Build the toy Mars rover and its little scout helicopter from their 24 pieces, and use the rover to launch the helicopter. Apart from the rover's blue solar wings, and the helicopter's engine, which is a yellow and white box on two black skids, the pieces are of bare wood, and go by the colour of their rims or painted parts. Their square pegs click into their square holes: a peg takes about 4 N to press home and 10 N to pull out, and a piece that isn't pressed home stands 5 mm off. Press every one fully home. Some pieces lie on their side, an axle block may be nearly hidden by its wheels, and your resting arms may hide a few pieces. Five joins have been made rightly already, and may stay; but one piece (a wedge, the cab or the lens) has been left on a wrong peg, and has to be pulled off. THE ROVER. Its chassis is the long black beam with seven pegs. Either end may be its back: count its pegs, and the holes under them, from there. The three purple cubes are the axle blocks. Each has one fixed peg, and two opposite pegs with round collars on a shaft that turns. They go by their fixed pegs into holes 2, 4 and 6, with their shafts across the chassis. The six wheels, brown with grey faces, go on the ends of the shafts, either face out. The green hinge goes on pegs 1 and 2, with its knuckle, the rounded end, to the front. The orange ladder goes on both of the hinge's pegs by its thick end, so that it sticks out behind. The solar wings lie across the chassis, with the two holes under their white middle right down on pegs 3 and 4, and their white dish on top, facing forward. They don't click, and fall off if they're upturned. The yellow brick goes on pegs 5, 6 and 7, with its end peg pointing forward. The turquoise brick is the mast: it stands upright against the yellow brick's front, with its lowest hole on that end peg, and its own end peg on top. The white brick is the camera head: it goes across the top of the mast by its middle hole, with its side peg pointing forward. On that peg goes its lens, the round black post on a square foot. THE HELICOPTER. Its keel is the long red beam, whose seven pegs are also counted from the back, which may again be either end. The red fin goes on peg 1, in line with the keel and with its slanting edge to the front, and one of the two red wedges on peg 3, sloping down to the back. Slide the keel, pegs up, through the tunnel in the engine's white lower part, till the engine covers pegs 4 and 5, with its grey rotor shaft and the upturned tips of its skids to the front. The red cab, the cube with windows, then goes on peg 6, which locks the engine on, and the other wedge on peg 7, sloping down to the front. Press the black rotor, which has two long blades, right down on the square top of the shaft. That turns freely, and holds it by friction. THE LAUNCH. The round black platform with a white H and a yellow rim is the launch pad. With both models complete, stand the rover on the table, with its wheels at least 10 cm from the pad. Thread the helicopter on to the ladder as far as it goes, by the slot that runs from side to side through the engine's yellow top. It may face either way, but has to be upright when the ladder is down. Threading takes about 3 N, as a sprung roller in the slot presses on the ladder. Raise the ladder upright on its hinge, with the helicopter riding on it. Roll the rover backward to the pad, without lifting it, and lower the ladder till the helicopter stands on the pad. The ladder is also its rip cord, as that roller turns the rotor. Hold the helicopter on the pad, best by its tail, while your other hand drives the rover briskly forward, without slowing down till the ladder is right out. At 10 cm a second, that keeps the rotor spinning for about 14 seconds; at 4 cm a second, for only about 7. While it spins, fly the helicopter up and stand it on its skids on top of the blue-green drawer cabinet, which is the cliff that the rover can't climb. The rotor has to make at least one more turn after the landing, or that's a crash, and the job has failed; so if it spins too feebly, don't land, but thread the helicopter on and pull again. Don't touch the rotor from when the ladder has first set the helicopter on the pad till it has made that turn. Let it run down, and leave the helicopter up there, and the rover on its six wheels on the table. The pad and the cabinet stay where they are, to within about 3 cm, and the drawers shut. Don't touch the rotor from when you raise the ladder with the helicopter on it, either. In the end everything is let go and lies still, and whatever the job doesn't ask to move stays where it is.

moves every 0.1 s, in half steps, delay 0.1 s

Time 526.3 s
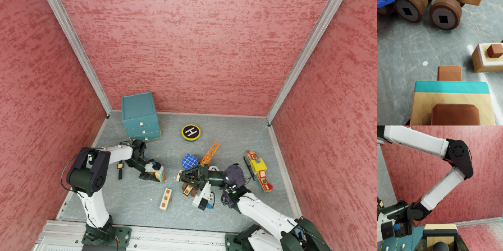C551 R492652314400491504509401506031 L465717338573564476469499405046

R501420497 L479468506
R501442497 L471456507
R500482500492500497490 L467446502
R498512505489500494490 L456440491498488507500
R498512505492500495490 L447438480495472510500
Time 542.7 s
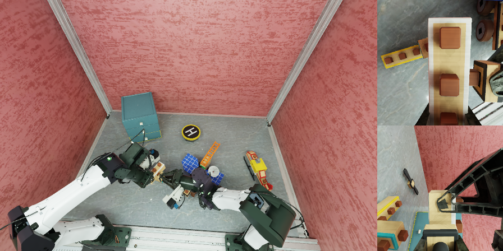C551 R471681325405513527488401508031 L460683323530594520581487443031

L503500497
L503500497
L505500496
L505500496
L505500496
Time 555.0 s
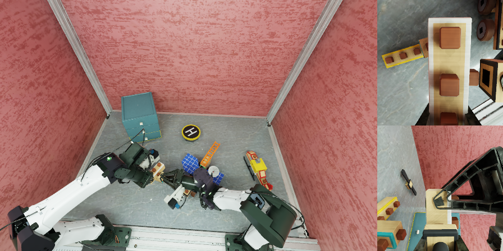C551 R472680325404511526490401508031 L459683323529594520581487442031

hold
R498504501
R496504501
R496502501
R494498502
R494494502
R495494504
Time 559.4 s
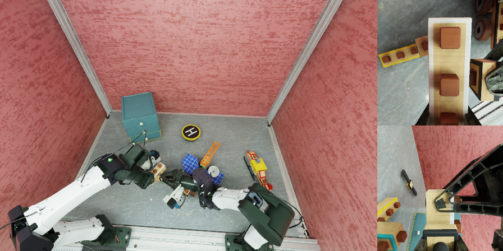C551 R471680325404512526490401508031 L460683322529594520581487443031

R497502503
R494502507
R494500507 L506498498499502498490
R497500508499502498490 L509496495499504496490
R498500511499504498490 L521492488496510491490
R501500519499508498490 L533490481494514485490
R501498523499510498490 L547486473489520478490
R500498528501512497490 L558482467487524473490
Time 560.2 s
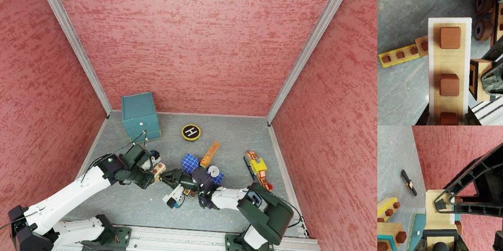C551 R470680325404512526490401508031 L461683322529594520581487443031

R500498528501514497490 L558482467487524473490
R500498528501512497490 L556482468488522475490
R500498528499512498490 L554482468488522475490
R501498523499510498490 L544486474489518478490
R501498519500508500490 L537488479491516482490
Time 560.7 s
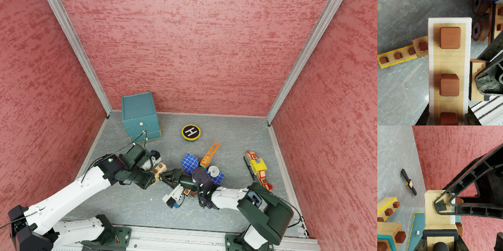C551 R470680326404512526490401508031 L461682322530593519581486443031

R499500515499508498490 L530490482492514486490
R501500513499506498490 L525490486493512488490
R501500513 L521492488494510490490
R500500511499504498490 L516494492497508493490
R501500508 L510494494498506494490
R500500506497502499490 L507496497499504496490
R500500506 L507496497499504496490
R500500506 L507496495497504497490
R500500506 L507496495499504496490
R500500506 L507496495498504494490
R500500506 L507496495496504495490
R500500504 L509496495496504495490
L509496495496504495490
L509496495498504494490
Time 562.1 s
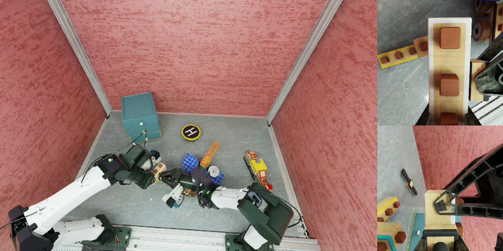C551 R470680326404512526489401508031 L461682322530593520581486443031

L509496495498504494490
L509496495499504496490
L509496495499504496490
L509496495499504496490
L509496495499504496490
R502500506500498500490 L517494489496508491490
R502500512501496502490 L528490485495512487490
R502498521501500502490 L541488478493518481490
R502496532503506501490 L553484471491522476490
R501496530503510501490 L567480461486528469490
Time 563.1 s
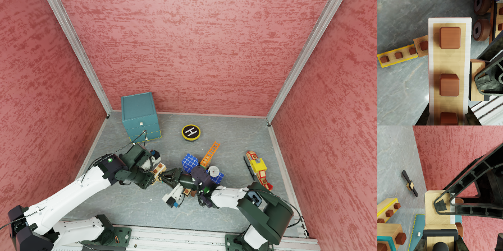C551 R470681326404513524489401509031 L461682322530593519581486443031

R500496528503512501490 L579476454484534463490
R501498513503508501490 L579476454484534463490
R501500497503504501490 L579476454486532463490
R501498502503512501490 L560480466489526472490
R503498507504520500490 L543486477492518479490
R504496522504524500490 L525490488496510489490
R507494536506526500490 L508494499500504496490
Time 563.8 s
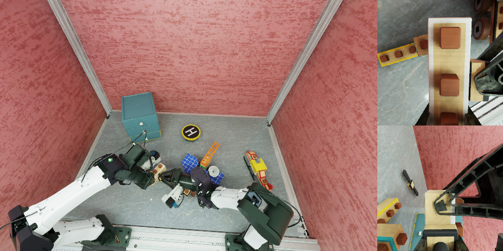C551 R469681325404513526489401510031 L461683321529594519581486443031

R508494538504522500490 L519490495498506490490
R509494535504518500490 L532488488497510486490
R507496517503504501490 L545484478494516479490
R508498503503496501490 L559482471490522474490
R506498504 L572478464488526468490
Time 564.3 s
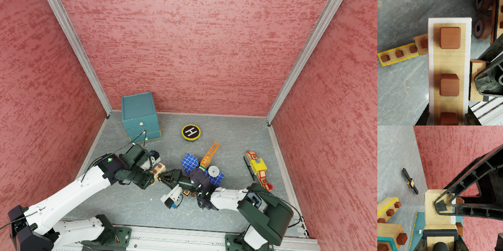C551 R469681325405513528489401510031 L460683321529594518581486442031

R506498504 L582474457486530463490
R505498507 L581474460486530463490
R505498507 L581474460487530462490
R505498507 L567478468490524469490
R505498507 L554482475492520475490
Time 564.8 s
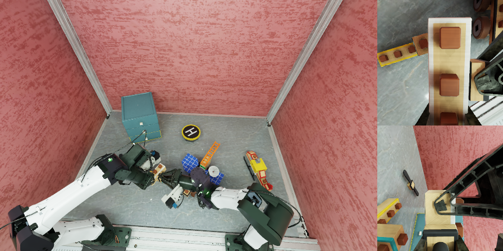C551 R469681325404513526489401510031 L461683321530594518580486442031

R505498507 L546484480494516479490
R505498507 L546484480494516479490
R505498507 L539486485495512482490
R505498507 L532488488496510484490
R505498507 L529488491498508488490
R505498507 L523490493498506490490
R505498507 L518492497499504492490
R504498505 L513492499500502494490
R504498505 L511494500
R504498505 L511494500
R501498504 L510494498
L509494496
L509494496
L509496496
L509496496
L509496495
L509496495
L509496495
L507496495
L507496495
L507498495
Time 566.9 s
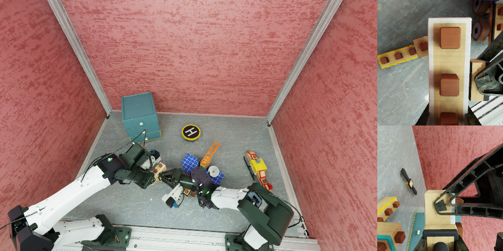C551 R470680326404512527490401508031 L461682322531593519580485442031

L507498495
L507498495
R501502497500498500490 L502500499500500500490
R502502493 L496502501501498502490
R503502490 L491504505501496504490
R504502488500496500490 L486504508503494507490
R505500485 L480506510504492509490
R504500483 L475508514504490511490
R504502483 L475508514504490511490
R504502483 L475508514504490511490
R505502485 L475508514504490511490
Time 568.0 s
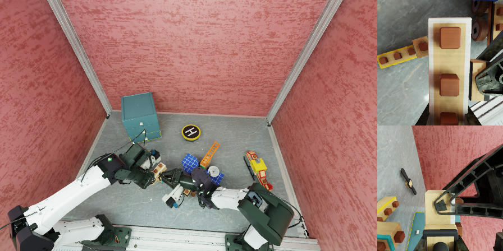C551 R470680326404512527490401508031 L461682322531593518580485442031

R503502486 L473508515504490511490
R503502486 L473508515504490511490
R503502486 L475508514504490511490
R503502486 L475508514504492511490
R503502486497494499490 L477508513504492511490
R501502487497494499490 L476508511504490511490
R500502489497494499490 L475508512504490511490
R501502491 L475508512505490513490
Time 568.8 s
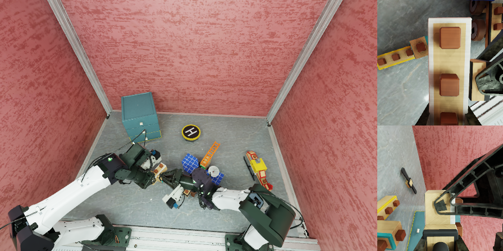C551 R470680325405512528490401508031 L462682321532593518579484441031

R501502491 L475508512505490513490
R499502492 L476508511504492511490
R499502492 L476508511504492511490
R499502492 L476508511504492511490
R499502492 L476508511504492511490
R499502492 L478508511504492511490
R499502492 L478508511504492511490
R499502492 L478508511504492511490
R499502492 L478508511504492511490
R499502492 L476508511504492511490
R499502492 L476508511504492511490
R500502494500496500515 L483506507504494509490
R500500496500498500515 L489504504502496506490
R500500496500498500514 L494502502501498504490
R497492503 L514498497500504496490
R494488507 L523496493500508494490
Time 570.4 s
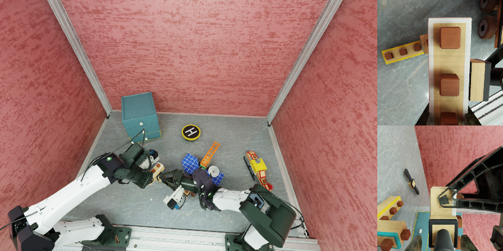C551 R471681324405513527489401509044 L459683322528594519582487444031

R494490507 L524494495502508493490
R493490505 L522494496502508493490
R493490505 L521494498502508493490
R493490505 L521494498502508493490
R493490505 L523494498502508493490
R493490505 L522494500502506493490
R493490505 L520494501502506493490
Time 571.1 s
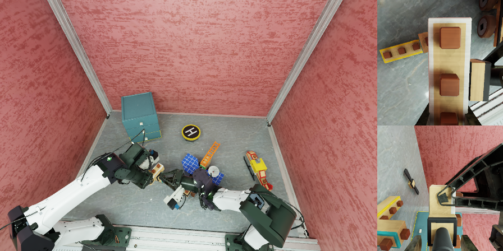C551 R471681325405513527489401509044 L459683321528594517582486444031

R493492505 L514496503502504495490
R495494504 L510496505
L506498504
R498504501
R500506500
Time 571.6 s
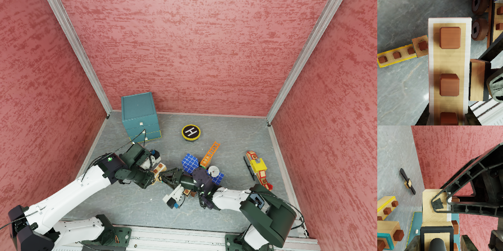C551 R471679325404511527490401507044 L461682322531593518580484443031

R500504500
R500504500
R500504500
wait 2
R520500496
R539498491500502500500
R557498486
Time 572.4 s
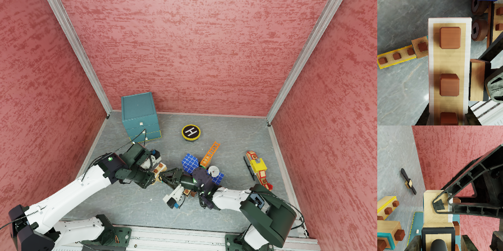C551 R471680325404512527490401508044 L461682322531593518580484442031

R564496477
R571498466 L507504506502488506490
R578502457 L516510513505478509490
R563508458 L516510513505476509490
R558512456 L518516525508470510490
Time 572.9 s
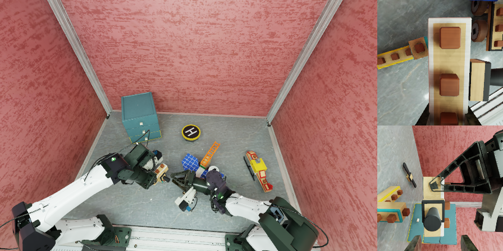C551 R486676321405510529492401506044 L464684321528594519582487444031

R552518456496496495500 L519518533509466512490
R555522455495498493500 L525518536511466511490
R538518466496498495500 L513514529509472507490
R531522469494498496500 L505510524510474505490
R528530472492498495500 L502510521510476505490
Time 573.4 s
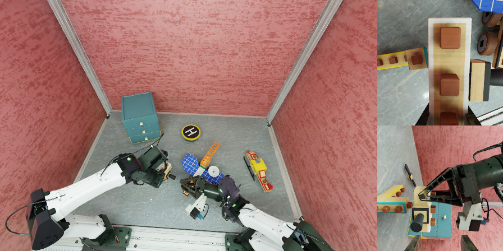C551 R494675315405509528492400505044 L469687325520595524589493455031

R530528473493500494500 L502514516508480505490
R527522475494500496500 L501516514507482508490
R522522479494500496500 L497514514507482506490
R521526481493500494500 L496514512505484507490
R521528481493500494500 L496514512505484507490
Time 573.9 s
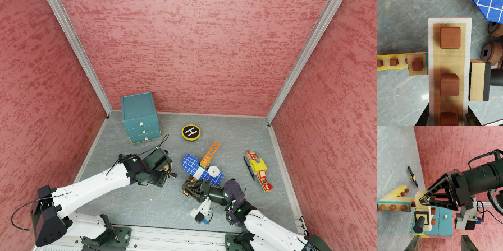C551 R498675312405509528492400505044 L470689327516595528592495462031

R521526481494500496500 L496514512505486507490
R519526482494498496500 L495510510507488506490
R514526486494500496500 L495506510507490506490
R509522490494500496500 L493502509506492504490
R505522492494500496500 L492504507504492505490
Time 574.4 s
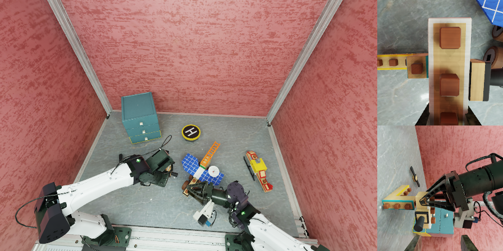C551 R500676310405510528491401506044 L471691327513595529594497466031

R505522492494500496500 L492502507506494504490
R504520494 L491502505504494505490
R504518494 L493502505503496503490
R504516494 L494502502
R502510495 L496502500
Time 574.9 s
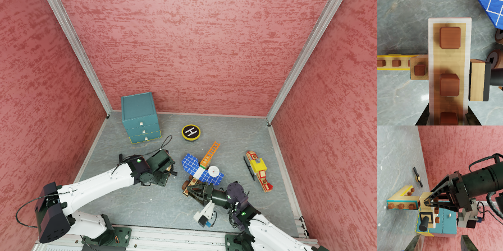C551 R501678309405512528490401508044 L471691328512594531595499469031

R501504497 L496504500
L497504499
L497504499
L497504499
L497504499
L497504499
L497504499
L497504497
L486506501
L476506505
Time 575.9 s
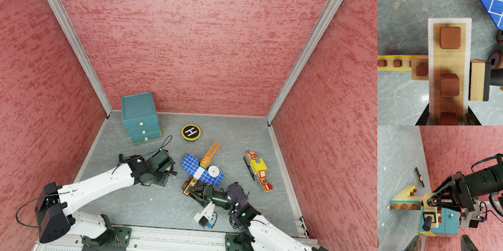C551 R501679309405513528489401508044 L470692328511594532595500469031

L472502506
L479494506
L486488503502502495490
L490490502502504495490
L487492501500504496490
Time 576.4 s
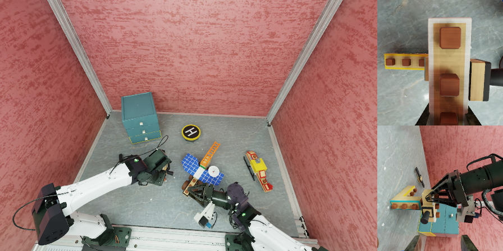C551 R501679309405513528489401508044 L466693330508595532595501470031

L486494501
L486492501500504496490
L492492501500504496490
L497490499500504496490
L501490497500504496490
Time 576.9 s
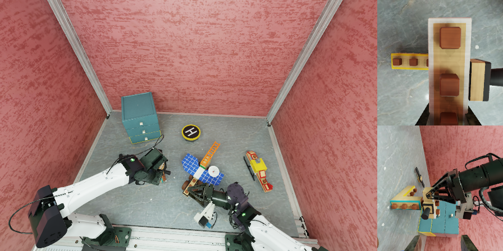C551 R501679309405513528489401508044 L462694331508595532595502470031

L503490497500504494490
L503490497500504494490
L503490497500502494490
L501492497
L501496497
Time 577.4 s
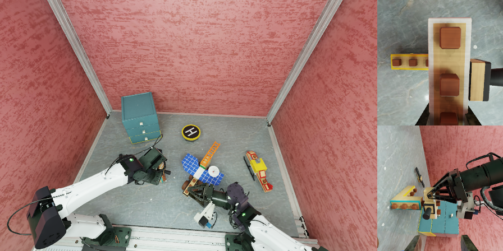C551 R501679309405513528489401508044 L462693331510594532595500469031

hold
hold
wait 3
L499502503
L499502503
L499502503
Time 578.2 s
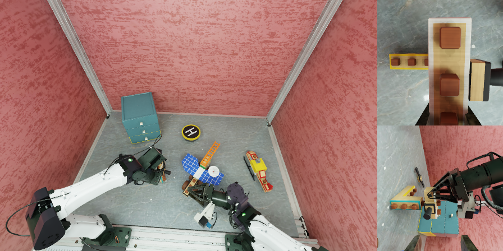C551 R501679309405513528489401508044 L463693330511594531595499469031

L501504502
hold
hold
hold
hold
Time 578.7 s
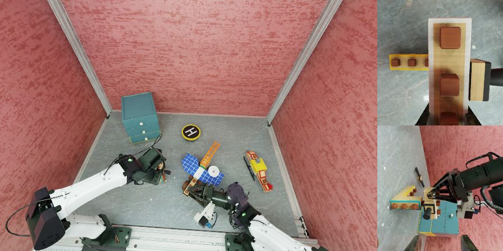C551 R501679309405513528489401508044 L463693331511594532595499469031

L498504501
L498506501
L498506501
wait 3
L502502499
L504504499
L504504499
L503504497
L501504497
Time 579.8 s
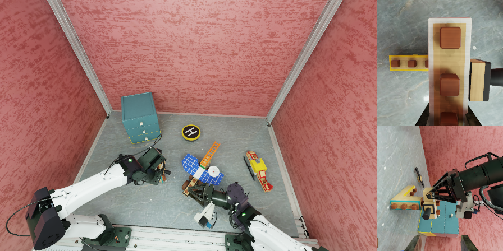C551 R501679309405513528489401508044 L462694331511594532595499469031

L501504497
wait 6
L498502501
hold
L499502503
L499504503
L499506503
L498506501
L498504501
hold
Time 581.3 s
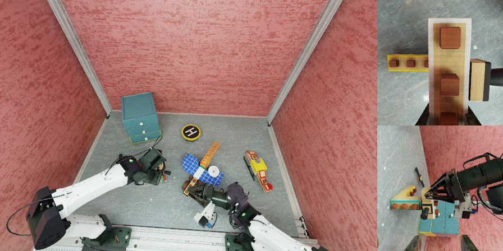C551 R501679309405513528489401508044 L462695331511594531595499469031

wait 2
L491518488494502507490
L484536476487502511490
L475548464480502514490
L466556455473502519490
L465554454474502521490
L467548455473502519490
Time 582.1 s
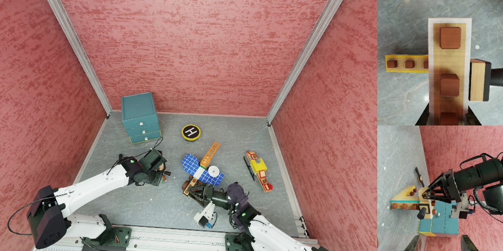C551 R501679309405513528489401508044 L462697331510594531595500469031

L467548455475502518490
L480526476485500510490
L493504494497500503490
L493504494
L494506490
L492506490495500504490
L492506490495500504490
L492506490495500504490
L492506490495500504490
L492506490495500504490
L492506490
L492506490
L493506492
L495506493
L495506493
L495506493
L495504493
L495504493
L495504493
L495504493
L495504493
L495504493
L495504493
L499504496498500501515
L501502497498500501515
L499502498500500500514
L517486517510500492500
L528476528515502488500
